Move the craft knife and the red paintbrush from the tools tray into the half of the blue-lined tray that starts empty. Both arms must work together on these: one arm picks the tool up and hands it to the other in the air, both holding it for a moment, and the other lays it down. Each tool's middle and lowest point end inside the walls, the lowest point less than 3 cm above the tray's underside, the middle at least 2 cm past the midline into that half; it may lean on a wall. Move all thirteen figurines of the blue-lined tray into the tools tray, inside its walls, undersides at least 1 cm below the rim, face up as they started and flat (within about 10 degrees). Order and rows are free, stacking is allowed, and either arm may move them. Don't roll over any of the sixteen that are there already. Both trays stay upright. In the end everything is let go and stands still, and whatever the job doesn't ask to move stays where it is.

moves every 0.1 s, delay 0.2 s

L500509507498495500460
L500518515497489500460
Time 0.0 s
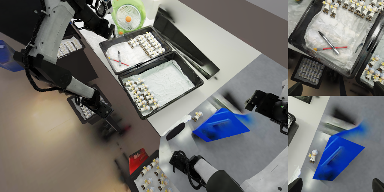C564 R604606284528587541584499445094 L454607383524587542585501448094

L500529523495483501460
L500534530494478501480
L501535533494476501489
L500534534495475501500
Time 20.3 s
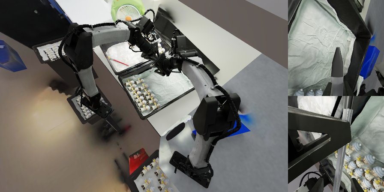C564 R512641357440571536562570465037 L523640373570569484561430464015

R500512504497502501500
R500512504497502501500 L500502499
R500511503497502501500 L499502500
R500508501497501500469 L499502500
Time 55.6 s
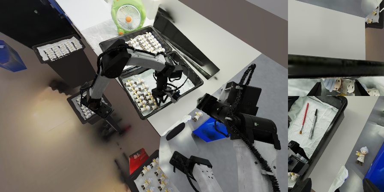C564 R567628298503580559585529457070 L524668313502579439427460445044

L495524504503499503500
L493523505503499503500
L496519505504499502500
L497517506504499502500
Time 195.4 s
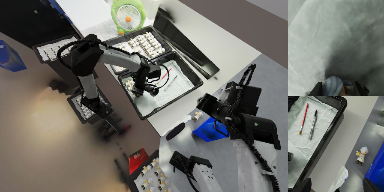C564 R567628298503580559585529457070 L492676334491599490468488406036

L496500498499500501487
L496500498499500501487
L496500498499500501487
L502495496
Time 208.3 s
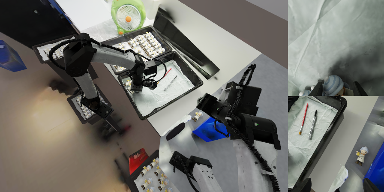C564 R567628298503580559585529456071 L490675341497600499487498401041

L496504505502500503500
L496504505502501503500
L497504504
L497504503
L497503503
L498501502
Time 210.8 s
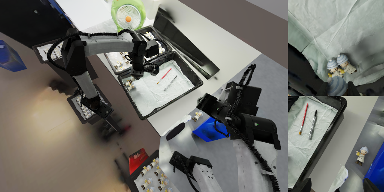C564 R567628298503580559585529456071 L490653353497600500490500401027

L469482528500500501490
L473486531501500500490
L476489533501500499490
L478493535501500499490
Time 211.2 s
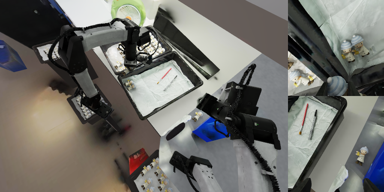C564 R567628298503580559585529456071 L480649363494600498495498400027

L479497536501500500490
L480500537501500500490
L483501539501500500490
L484501541502499499490
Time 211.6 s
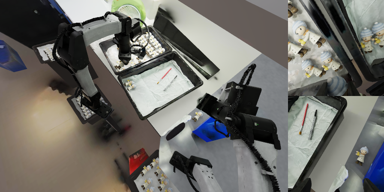C564 R567628298503580559585529456071 L472649375495600497500497400027

L485503542503499499490
L485505541504498499490
L485506542504498499490
L486510542504499498490
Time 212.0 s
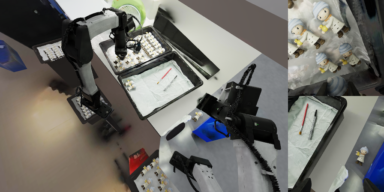C564 R567628298503580559585529456071 L465652387494600495504495400027

L486514541504500498490
L492509529504501499490
L496511523505502499490
L498511520505502499490
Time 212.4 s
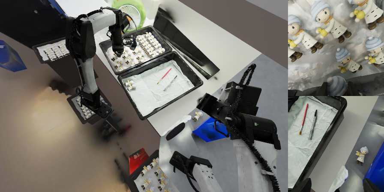C564 R567628298503580559585529456071 L459657398494600494509495401027

L497514519505501498490
L497514514503500499490
L498515508
L500514504
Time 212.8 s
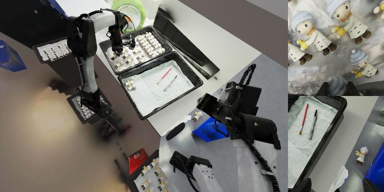C564 R567628298503580559585529456071 L457661403495600497508497400027

L501514502
L501513502
L501512503
L500512503
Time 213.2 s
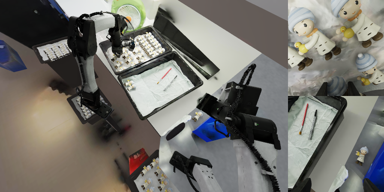C564 R567628298503580559585529456071 L456665404495600497508498400027

L500512502
L500511502
L500507502
L501504502
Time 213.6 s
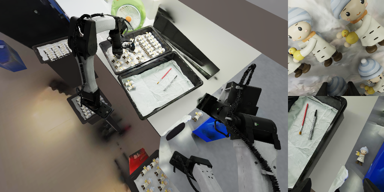C564 R567628298503580559585529456071 L456668404495600498508498400027

L500503501
L500502501
L500502500
hold
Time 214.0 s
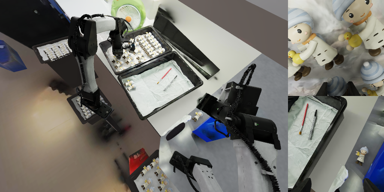C564 R567628298503580559585529456071 L456669404495600498508499400027

hold
hold
hold
hold
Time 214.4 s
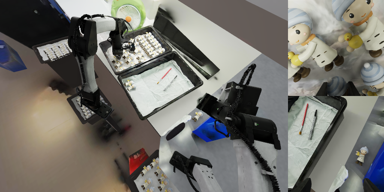C564 R567628298503580559585529456071 L456670404495600498508499400027

L500500500500500500514
L500500500500500500508
L500500500500500500505
hold
hold
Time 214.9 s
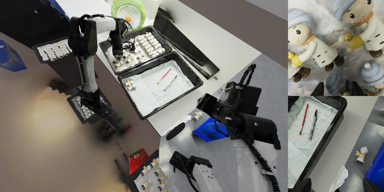C564 R567628298503580559585529456071 L456670404495600499508499400036

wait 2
L501488500
L501476499
L504458494500501500505
L506442489500502500505
L510442477500503499500
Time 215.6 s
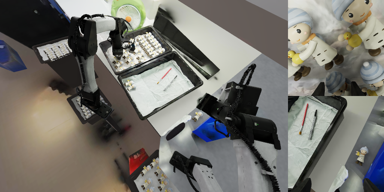C564 R567628298503580559585529456071 L456668404495600498508499400036

L515444465500504499500
L519453455500505499500
L521462453500505499500
L520473451499503499500
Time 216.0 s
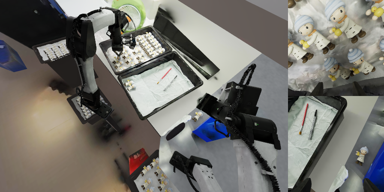C564 R567628298503580559585529456071 L459656400495600499503499400039

L519481450498502499500
L519485451498501498500
L520486451499501498500
L520488451499501497500
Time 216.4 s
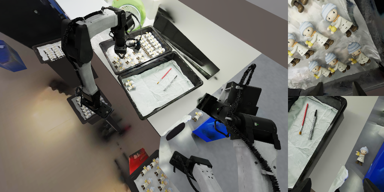C564 R567628298503580559585529456071 L467650388495600500495500400039

L521491451499500497500
L520495452499500496500
L521498454499500496500
L522502457500500495500
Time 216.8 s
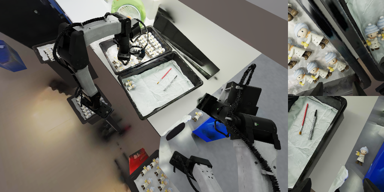C564 R567628298503580559585529456071 L473650374494600499489499401039

L525504460501500493500
L526509463501499492500
L525511467501498492500
L522507477501497492500
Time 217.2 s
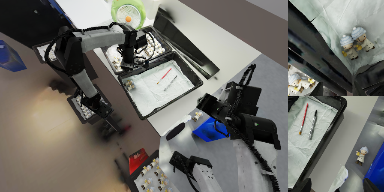C564 R567628298503580559585529456071 L478654360492600499482497402039

L519506482501497492500
L518505486500497492500
L516507485500498492500
L516505486500498492500
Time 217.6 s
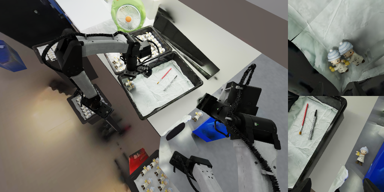C564 R567628298503580559585529456071 L482660353493600500481498402039

L514503488499498493500
L513501491499497493500
L511501493499497493500
L510503492499497494500
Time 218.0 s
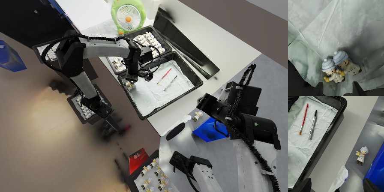C564 R567628298503580559585529456071 L484663351494600500480499402039

L509503492498498495500
L510503493498498495500
L509502493498498495500
L508500493498498496500
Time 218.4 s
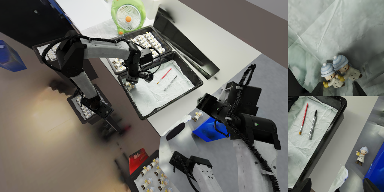C564 R567628298503580559585529456071 L484666350496600501480500402039

L508499493498498496500
L508498493498498496500
L507498493498498496500
L506498493498498496500
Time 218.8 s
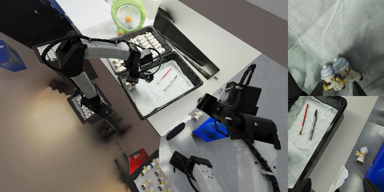C564 R567628298503580559585529456071 L485666350496600501481501402039

L505497494498499497500
L504497496498499498500
L503496498
L502496500
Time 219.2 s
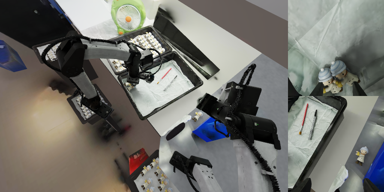C564 R567628298503580559585529456071 L486667349498600500482499402039

L501497501
L501497501
L501497501
L501497502
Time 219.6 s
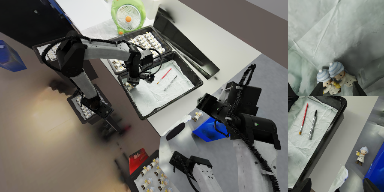C564 R567628298503580559585529456071 L486667348499600498482498402039

L501497501
L501497501
L501497501
L501497501
L500498501
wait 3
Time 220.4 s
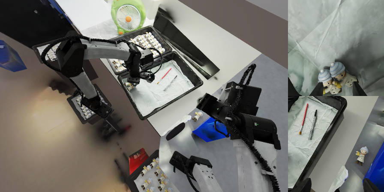C564 R567628298503580559585529456071 L487666348500600499482499402039

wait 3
L499505500501500503500
L500511499501500506500
L500518500501500506500
L499523501501500506500
L498523503502499505500
L498523503502499503500
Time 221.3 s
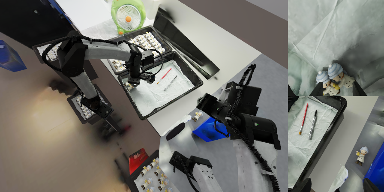C564 R567628298503580559585529456071 L487667347498600498481498402039

L496525503502499503500
L495526502502499504500
L496525503502499504500
L497522503502499503500
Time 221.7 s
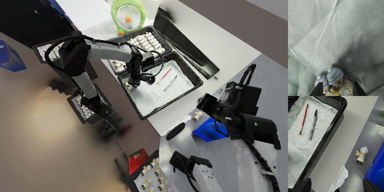C564 R567628298503580559585529456071 L487670347498600498481498402039

L494520503502499503500
L490519504502499504500
L489518504502499504500
L491515504502499503500
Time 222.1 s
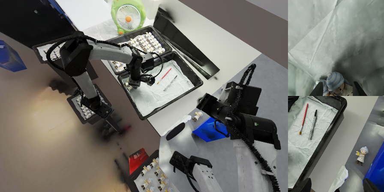C564 R567628298503580559585529456071 L487672347498600498481498402039

L493513504502499503500
L495512505502499503500
L495512505502499503500
L495512505502499503500
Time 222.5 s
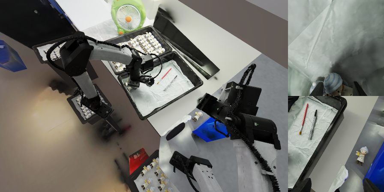C564 R567628298503580559585529456071 L486673347497600498481497402039

L495511504502499503500
L495509503
L497505502
L499502501
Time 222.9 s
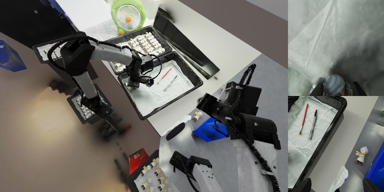C564 R567628298503580559585529456071 L485675348496600499481499402039

hold
hold
hold
L499500499499500500475
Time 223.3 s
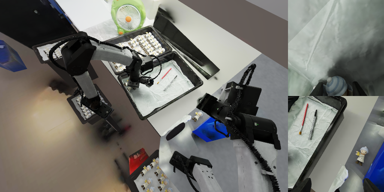C564 R567628298503580559585529456071 L485676348495600500482499402039

L499500499499500500475
L499500499499500500486
L500500498499500500488
L500500499500500500488
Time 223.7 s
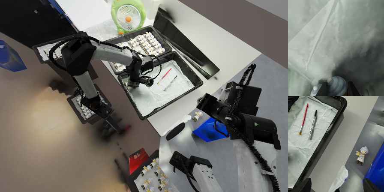C564 R567628298503580559585529456071 L485676348495600500482499402027

L499500499500500500488
L505495496
L510490493
L510477494
L509463496
L506446501
L501434502500499500490
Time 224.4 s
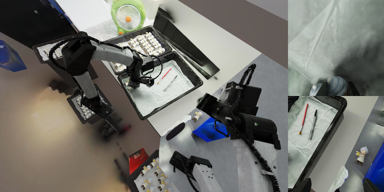C564 R567628298503580559585529456071 L486674348495600501483500402027

L492428509499498500490
L484428514
L474442522499498502490
L470456523498500503490
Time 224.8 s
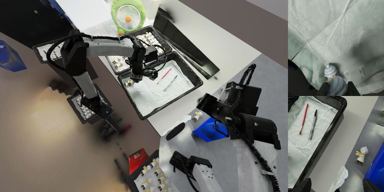C564 R567628298503580559585529456071 L490658351496600501485501401027

L469469525498502502490
L471476528499504501490
L474482532500505501490
L476485534500505500490
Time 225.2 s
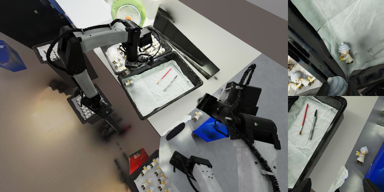C564 R567628298503580559585529456071 L482648361495600500492499400027

L478490535500505500490
L478493536499505501490
L480495536500505501490
L481495537500505500490
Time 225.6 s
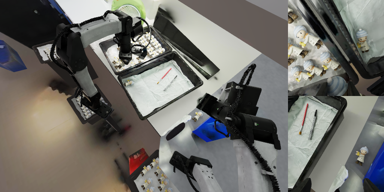C564 R567628298503580559585529456071 L474646373496600499495499400027

L480496538501505500490
L481496539501505500490
L481498539501505500490
L482500539501504500490
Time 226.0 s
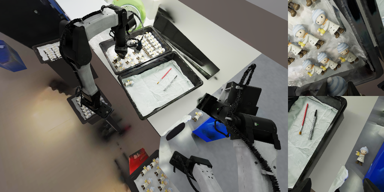C564 R567628298503580559585529456071 L467647386495600498497498400027

L481504538501504500490
L482506539501504500490
L483510538502504500490
L484513539503504499490
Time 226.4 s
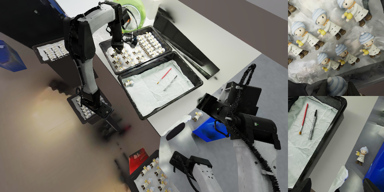C564 R567628298503580559585529456071 L460650398495600497498497400027

L486519536503504499490
L488521534504504499490
L494514527505504499490
L497512522505504499490
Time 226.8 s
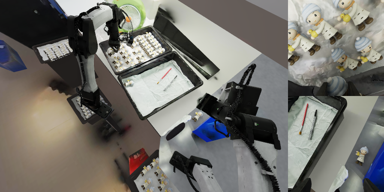C564 R567628298503580559585529456071 L454657407494600494499494400027

L498511518505504499490
L497514516503503499490
L495516513502503500490
L496515509501503500490
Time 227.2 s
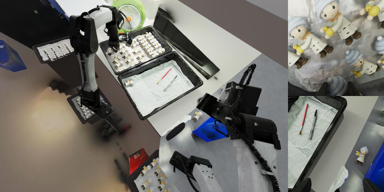C564 R567628298503580559585529456071 L452662412495600498499498400027

L499512506501503500490
L501510504501503500490
L501510503501503500490
L501512502501503500490
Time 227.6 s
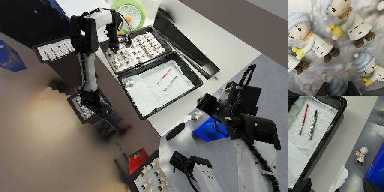C564 R567628298503580559585529456071 L450666414495600498499498400027

L501511502501503500490
L501508503501503500490
L502504504501503500490
L502503504501503500490
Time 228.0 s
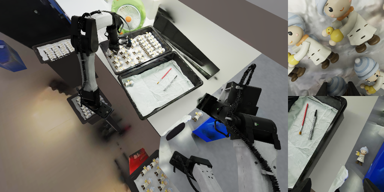C564 R567628298503580559585529456071 L450669414495600498499498400027

L501503503501503500490
L501502503500503500490
L501502502500503500490
L501501502500503500490
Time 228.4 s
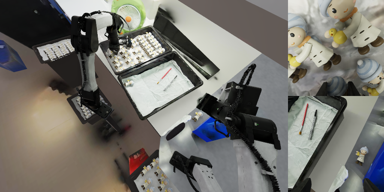C564 R567628298503580559585529456071 L450669414495600499499499400027

L501500502
L501499502
L501499502
L501499502
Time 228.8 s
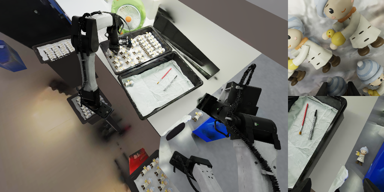C564 R567628298503580559585529456071 L450670414495600498497498400027

L501499502
L501499502
L501499502
L501499502
L501498502501500500514
L500498502501500500509
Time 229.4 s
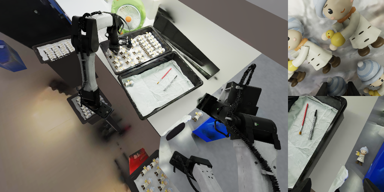C564 R567628298503580559585529456071 L450670414495600498496498400027

L500498501501500500506
hold
hold
hold
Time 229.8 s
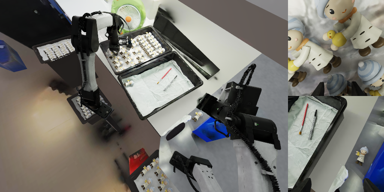C564 R567628298503580559585529456071 L450670414495600499496498400036

hold
L500487500
L501475499
L503457493502498500508
L503446483501497500508
L506446468502495499505
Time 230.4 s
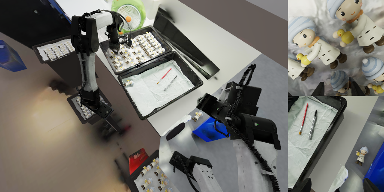C564 R567628298503580559585529456071 L451667417496600502496501400037

L511445460504494498500
L515459451505493498500
L516478445502492499500
L516494445501492499500
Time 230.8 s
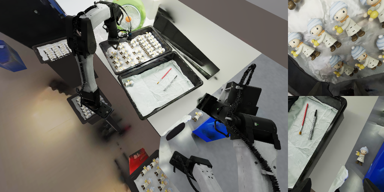C564 R567628298503580559585529456071 L454652412497600508498508400043

L517499452502492499500
L518498457505491498500
L519495460508490497500
L518495460510489496500
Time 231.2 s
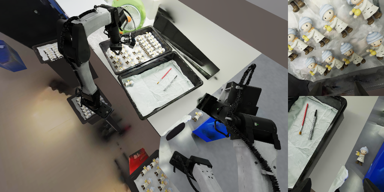C564 R567628298503580559585529456071 L460650395498600508501508400043

L518496461510489496500
L517497462510488496500
L517498463509488496500
L516500462509488496500
